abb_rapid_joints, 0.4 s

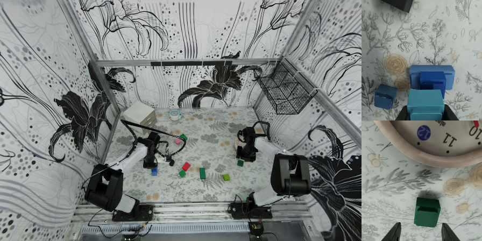R joints -3 91 54 -52 0 15, 266 -321 56, 3 0 -100, -32 -95 -1, 47. L joints -21 85 55 -59 1 69, 233 221 77, 3 0 -100, -100 -1 -3, 31. Camera -119 54 906, 64 0 -77, -2 -100 -1
T_ROB_R: MoveAbsJ [-2.7,90.6,54.3,-52.0,0.1,15.1], vmax, fine, tool0;
T_ROB_R: g_MoveTo 46.7;
T_ROB_L: MoveAbsJ [-21.3,85.3,55.1,-58.8,1.3,68.6], vmax, fine, tool0;
T_ROB_L: g_MoveTo 30.6;

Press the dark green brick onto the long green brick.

T_ROB_R: MoveAbsJ [-4.7,92.5,51.8,-50.5,-0.1,19.3], vmax, fine, tool0;
T_ROB_R: g_MoveTo 47.4;
T_ROB_L: MoveAbsJ [-20.6,85.5,53.8,-58.9,3.4,69.6], vmax, fine, tool0;
T_ROB_L: g_MoveTo 0.0;
